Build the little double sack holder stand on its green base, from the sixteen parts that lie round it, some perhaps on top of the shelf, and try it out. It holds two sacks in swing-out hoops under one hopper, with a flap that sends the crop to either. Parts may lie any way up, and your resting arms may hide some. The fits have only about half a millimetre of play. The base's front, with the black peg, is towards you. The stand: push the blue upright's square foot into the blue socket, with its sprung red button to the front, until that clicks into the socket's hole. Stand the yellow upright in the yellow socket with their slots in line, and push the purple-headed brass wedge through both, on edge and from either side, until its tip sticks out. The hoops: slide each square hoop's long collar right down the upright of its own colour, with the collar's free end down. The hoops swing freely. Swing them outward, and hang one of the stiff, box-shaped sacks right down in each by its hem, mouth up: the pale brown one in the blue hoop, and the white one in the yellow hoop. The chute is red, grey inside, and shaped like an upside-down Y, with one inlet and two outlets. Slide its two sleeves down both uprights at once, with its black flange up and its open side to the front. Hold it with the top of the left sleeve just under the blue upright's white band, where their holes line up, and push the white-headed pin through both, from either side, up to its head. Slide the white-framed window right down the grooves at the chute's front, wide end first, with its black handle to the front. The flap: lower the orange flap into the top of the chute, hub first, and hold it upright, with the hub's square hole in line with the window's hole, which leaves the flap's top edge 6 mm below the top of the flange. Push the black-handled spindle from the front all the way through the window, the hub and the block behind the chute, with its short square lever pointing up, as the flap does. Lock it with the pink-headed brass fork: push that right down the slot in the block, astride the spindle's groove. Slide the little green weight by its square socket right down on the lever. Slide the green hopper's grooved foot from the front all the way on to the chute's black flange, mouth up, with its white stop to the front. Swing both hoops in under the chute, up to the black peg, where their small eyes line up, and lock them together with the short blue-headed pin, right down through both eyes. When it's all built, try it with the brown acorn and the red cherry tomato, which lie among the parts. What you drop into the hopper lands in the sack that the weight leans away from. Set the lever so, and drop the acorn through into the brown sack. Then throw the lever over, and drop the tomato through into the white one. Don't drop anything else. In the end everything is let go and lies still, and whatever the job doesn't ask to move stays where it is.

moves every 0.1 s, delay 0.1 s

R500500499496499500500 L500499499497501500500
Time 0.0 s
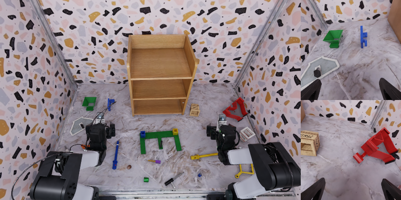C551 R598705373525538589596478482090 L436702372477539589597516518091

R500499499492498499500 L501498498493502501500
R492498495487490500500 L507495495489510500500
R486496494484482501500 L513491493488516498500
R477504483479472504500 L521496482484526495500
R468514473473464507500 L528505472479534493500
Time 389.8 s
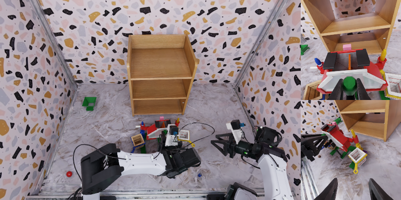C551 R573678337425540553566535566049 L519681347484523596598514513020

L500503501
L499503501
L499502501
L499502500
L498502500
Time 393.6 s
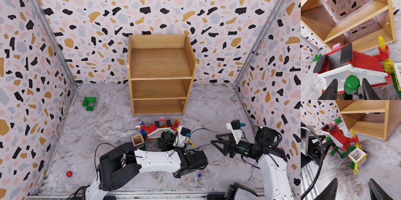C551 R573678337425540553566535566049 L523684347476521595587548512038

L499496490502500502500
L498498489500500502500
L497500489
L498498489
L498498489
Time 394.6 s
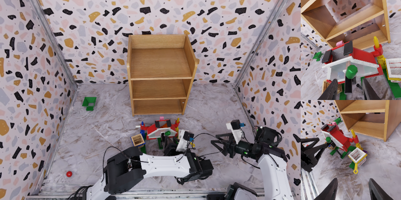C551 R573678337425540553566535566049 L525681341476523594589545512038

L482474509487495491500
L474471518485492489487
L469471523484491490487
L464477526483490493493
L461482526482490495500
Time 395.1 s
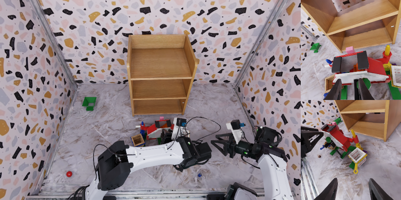C551 R573678337425540553566535566049 L518674348471540587593534515026

L458484525481491494500
L455483524480492493500
L449479522479493489500
L446475520477493486500
L442473519478494483500
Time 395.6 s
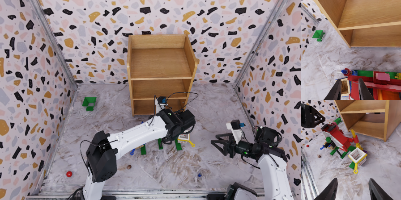C551 R573678337425540553566535566049 L501669361463561570593529524026

L441473518480495481500
L442482523484495482500
L446488530488494482500
L447495535491494484500
L446499537494494486500
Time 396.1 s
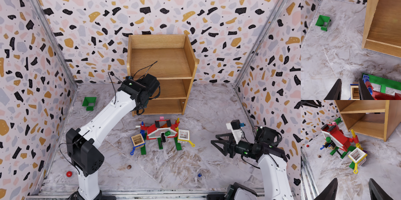C551 R573678337425540553566535566050 L474661374469581550592513537026

L445508537494494488500
L444512538495494488500
L442513536497494488500
L440512535500494488500
L439513533500497494500
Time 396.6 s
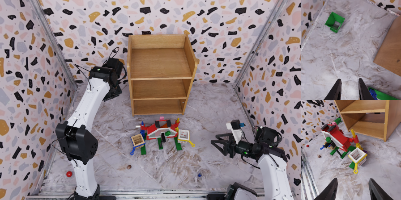C551 R573678337425540553566535566050 L446665388473589538585503553026

L439515534500501501500
L454524539497512510500
L466531542494520517500
L479538545491528524500
L483540546488532529500
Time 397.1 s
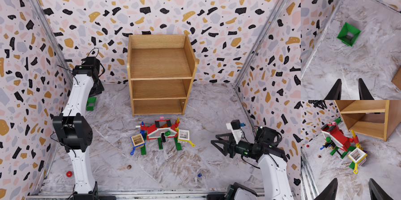C551 R573678337425540553566535566050 L424677400469590531586512550026

L486544544487533530500
L489545543486533530500
L488544536489526524500
L484541531491520519500
L487530521495513511500
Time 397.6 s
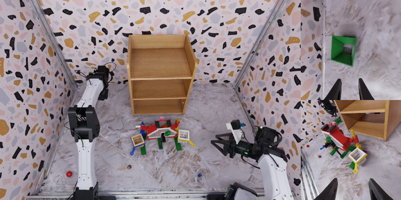C551 R573678337425540553566535566050 L421700413455586526589544511026

L492522515496508506500
L494509510499504503500
L494501508501502503500
L494497504501501502500
L494496504502501502500
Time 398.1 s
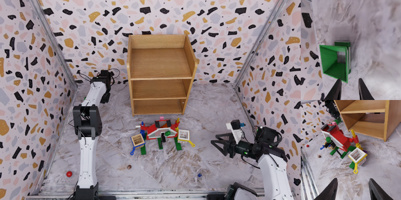C551 R573678337425540553566535566050 L420709416453585524587549500026

L494496504
L494496504
L495497503
L496497502
L499498501
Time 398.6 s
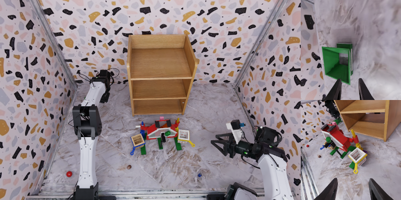C551 R573678337425540553566535566050 L419709417452584525587550500026

hold
hold
hold
L501498499
L501497500
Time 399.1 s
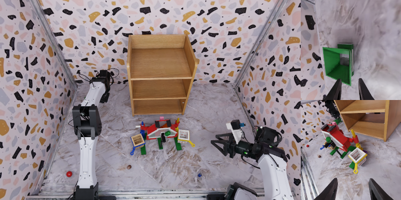C551 R573678337425540553566535566050 L419709417452584526587550500026

L501497500
L501496500
L501496500
L501496500
L500496501
L500496501
L501496501
L501496501
L500496501
L500496500
L500497500
L500498500
